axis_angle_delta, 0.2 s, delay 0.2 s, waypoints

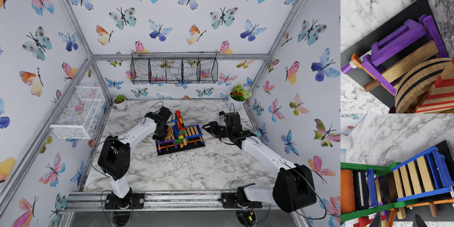R 344 -144 173, 56 58 -59, -6 -68 -73, 32. L 322 109 112, 18 -13 -98, 92 -33 21, 4. Camera -117 68 881, 63 0 -78, -1 -100 0

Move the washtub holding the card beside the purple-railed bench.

right position: 0.0 0.0 0.0; gripper: 3.2
left position: -0.2 -0.2 -1.2; rotation: 0.00 0.94 0.35 1.4; gripper: 0.1
